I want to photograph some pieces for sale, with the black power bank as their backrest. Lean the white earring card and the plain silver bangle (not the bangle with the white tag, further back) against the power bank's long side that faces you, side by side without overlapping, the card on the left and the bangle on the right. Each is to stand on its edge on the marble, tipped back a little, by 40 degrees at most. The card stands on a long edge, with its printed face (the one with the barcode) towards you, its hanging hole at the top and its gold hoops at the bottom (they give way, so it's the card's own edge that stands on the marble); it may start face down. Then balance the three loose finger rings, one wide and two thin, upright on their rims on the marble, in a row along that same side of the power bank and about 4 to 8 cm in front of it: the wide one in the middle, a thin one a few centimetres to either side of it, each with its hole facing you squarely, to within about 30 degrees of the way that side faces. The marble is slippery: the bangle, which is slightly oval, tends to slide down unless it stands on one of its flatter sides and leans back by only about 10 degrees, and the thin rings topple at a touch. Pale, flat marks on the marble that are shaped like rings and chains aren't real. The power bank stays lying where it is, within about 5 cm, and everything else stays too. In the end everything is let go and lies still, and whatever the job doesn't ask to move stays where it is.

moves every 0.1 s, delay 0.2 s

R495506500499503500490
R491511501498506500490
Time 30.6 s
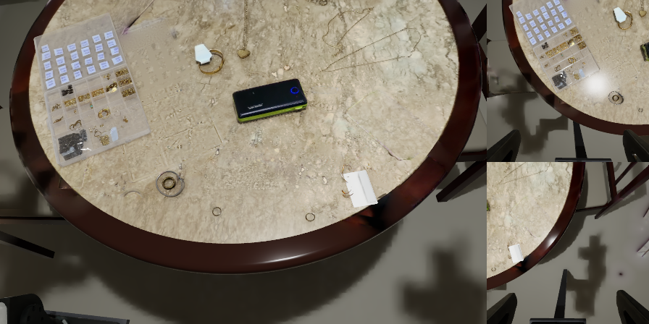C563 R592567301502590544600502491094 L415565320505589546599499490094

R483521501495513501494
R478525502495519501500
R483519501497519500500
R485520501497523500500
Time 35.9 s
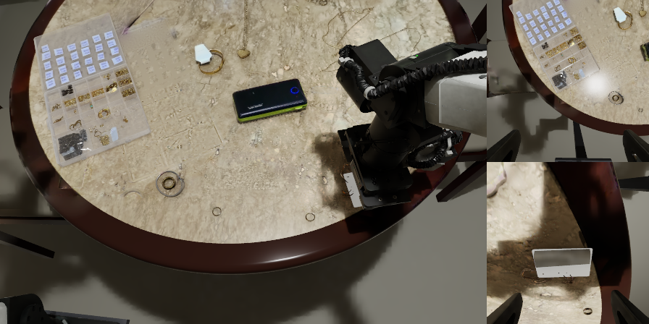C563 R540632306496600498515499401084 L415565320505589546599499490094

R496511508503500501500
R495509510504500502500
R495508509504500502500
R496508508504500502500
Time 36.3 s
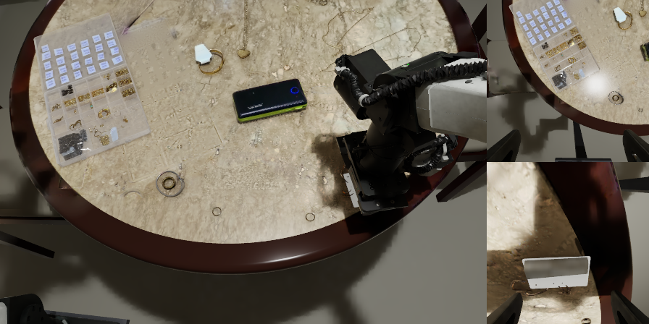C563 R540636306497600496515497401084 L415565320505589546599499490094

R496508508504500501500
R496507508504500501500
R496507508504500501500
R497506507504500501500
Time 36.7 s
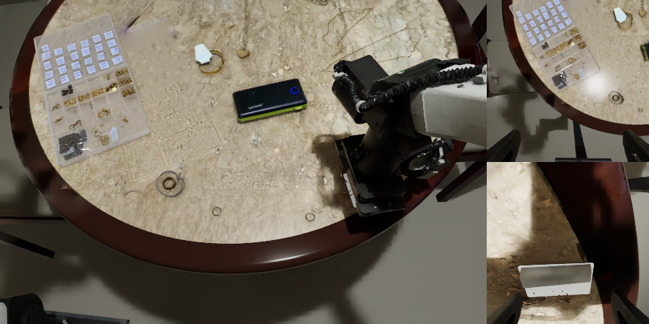C563 R540639305497600496516496401084 L415565320505589546599499490094

R498505507503500501500
R498505507503500502500
R497504507503500502500
R498504507503500501495
R498505507503500501495
R498504506503500501494
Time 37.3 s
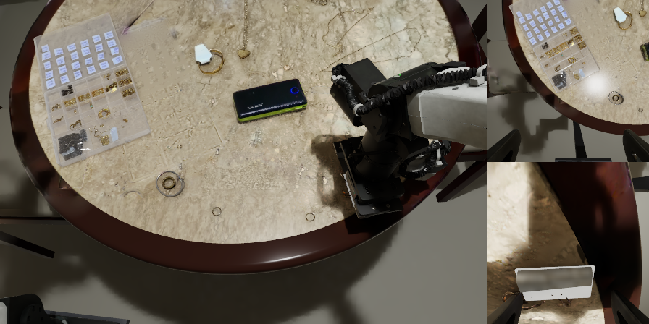C563 R540639305497600496515497401081 L415565320505589546599499490094

R499504505502500501494
R499504504502500501494
R500503503501500500494
R500503502501500500494
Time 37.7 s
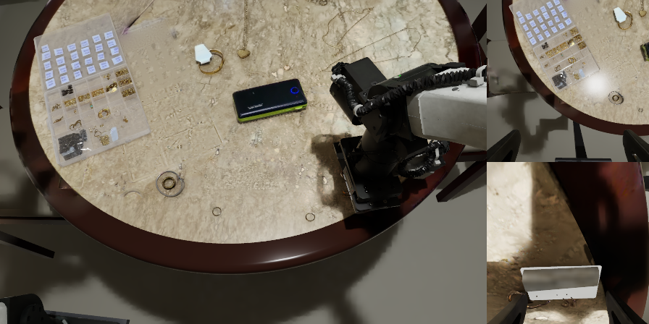C563 R540639307496600498515499401072 L415565320505589546599499490094

R500503500500500500494
R501503499500500500494
R501503499499500500494
R501503499499500500494
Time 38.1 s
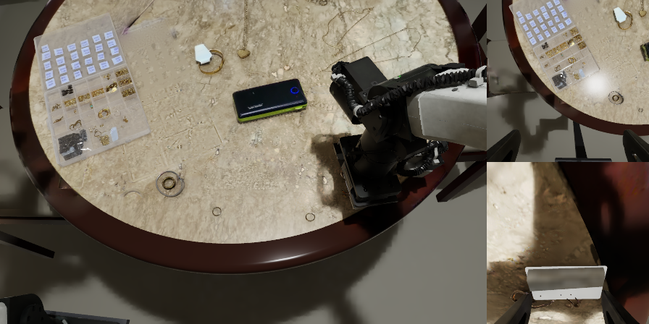C563 R539639307496600500515500401064 L415565320505589546599499490094

R501503499499500500495
R501503499499500500495
R501503499499500500507
R501503499
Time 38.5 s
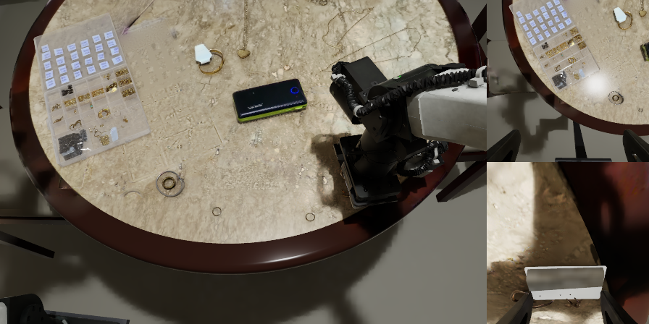C563 R539639307496600500515500401064 L415565320505589546599499490094

R501503499
R501503499
R501503499
R501503499
R501503499
R501503499
R501497499 L506503501499502497500
R501491499 L513507501499504494500
R501484499503496502500 L526514502497509489500
R500477499507492505500 L537519503496512484500
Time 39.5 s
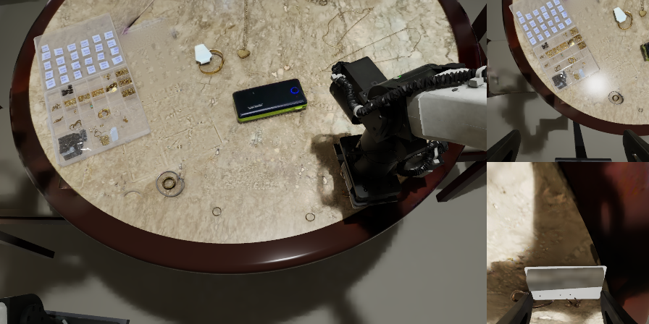C563 R539639307496600500515500401064 L416565319506589546599498489094

R500476498508492505500 L534513505498511485500
R496473502512489507500 L538513506498512483500
R491471510517486510500 L541514507499514481500
R491473512517487509500 L538513506499513483500
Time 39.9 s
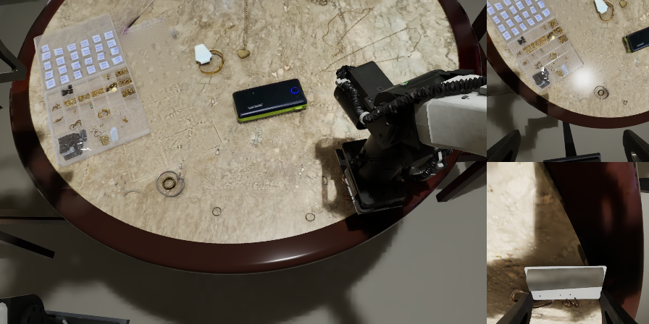C563 R540638304493600501521502402064 L423571320521589540597485482094

R488473514519486510500 L540514506498514482500
R484473517520485511500 L543513507499515481500
R486475516518487510500 L538511505499513483500
R484473518520486511500 L541512505499514482500
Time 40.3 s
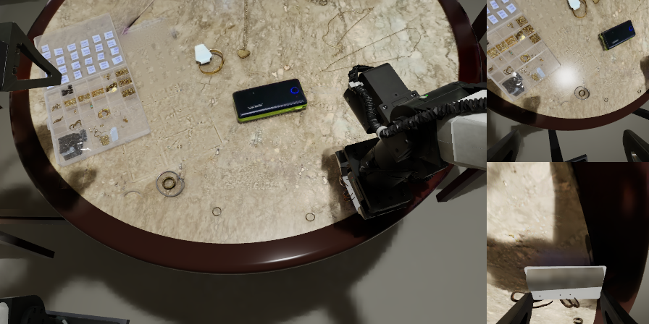C563 R538636304485598510532514406064 L433577321539586533591469473094

R482472518522484512500 L543512505499515480500
R484472517520486511500 L539510504500513483500
R482470519521485512500 L541512504499514481500
R481469521523484513500 L543511504499515480500
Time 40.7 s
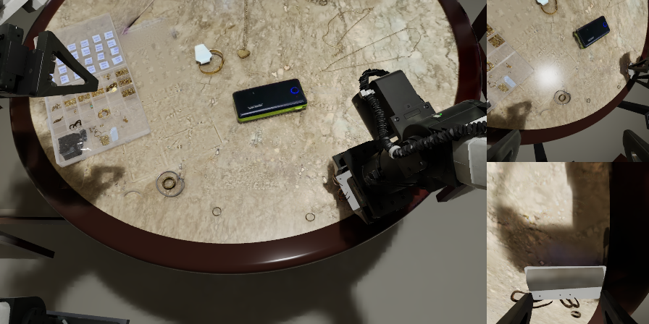C563 R536635304476596517541526413064 L444584322554580524582455465094

R483471519521486511500 L538509503499513482500
R482469520522485512500 L540510503499514481500
R481467522524485513500 L543510503499514479500
R484468521523487512500 L538508502499513481500
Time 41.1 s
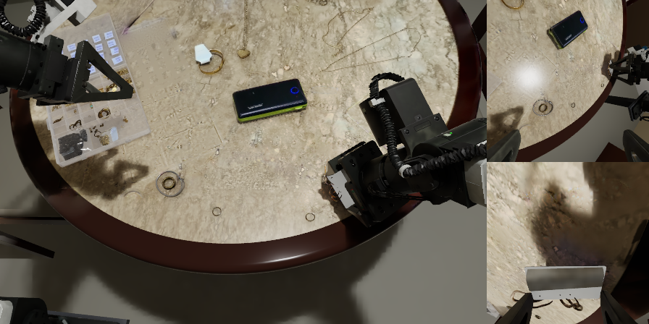C563 R532634305466591524549539422064 L453589323567572515571443459094

R484466522524486512500 L540510502498514480500
R482464524525485513500 L542509502499514478500
R483464522524486512500 L538507501499513480500
R482463522525485513500 L539509500498514479500
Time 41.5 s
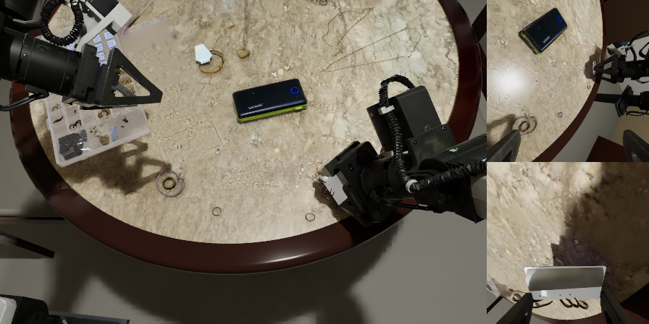C563 R529633306455585529554551433064 L464595325579561505556431454094

R481462522526484514500 L540508501498514478500
R484462522525486513500 L536506500499513480500
R483462522526486513500 L538508498498513479500
R482462522526485514500 L540507499498514477500
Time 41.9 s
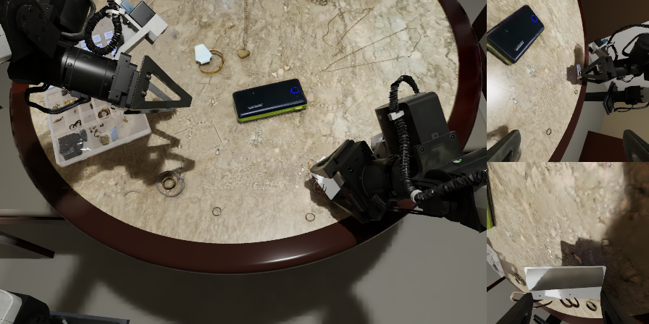C563 R525632308444577532556563447064 L475601326587549493540422452094

R483464521524486512500 L535506498498512479500
R483465521525485513500 L537507499497513479500
R482468519525484513500 L538503502498513477500
R485471517523486511500 L534500503499512479500
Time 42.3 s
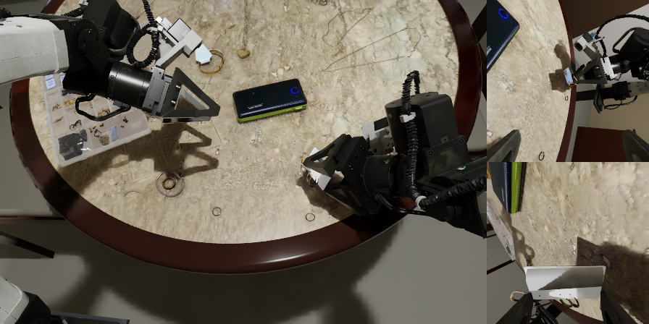C563 R522628310433566535554575462064 L485608326592535482523415452094

R484469517525484512500 L529498502499510481500
R482466518527482514500 L524493501500509482500
R481466519529480515500 L517489502501507485500
R480465518531480516500 L511489501501505488500
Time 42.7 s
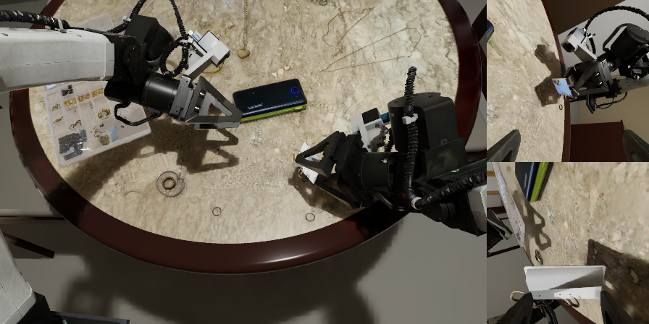C563 R518627312423555532551583478064 L493612327594522472507412453094

R479461519533479517500 L506489499500503491500
R479458520534479517500 L504490498499502493500
R479456521535479518500 L504491498499502494500
R480453523535480517500 L504492497498502494500
